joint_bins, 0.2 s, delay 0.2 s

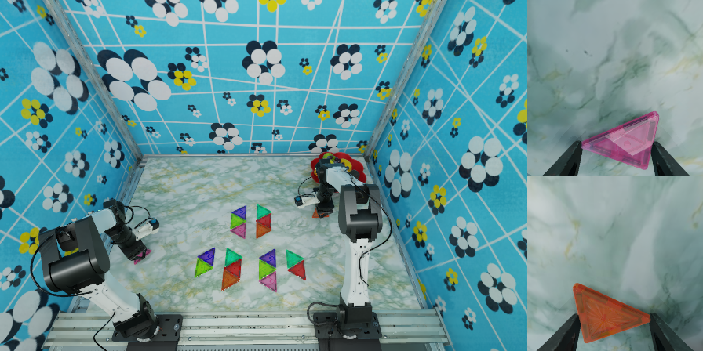R joints 2 129 97 -59 0 -92, 423 -291 14, -2 1 -100, 100 7 -2, 62. L joints 25 99 53 -44 0 68, 249 422 14, -1 0 -100, -68 -73 1, 62. Camera -116 -49 898, 64 -1 -77, -1 -100 0

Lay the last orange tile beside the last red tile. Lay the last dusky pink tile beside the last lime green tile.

128 123 134 117 128 129 138 127 121 135 114 128 127 138
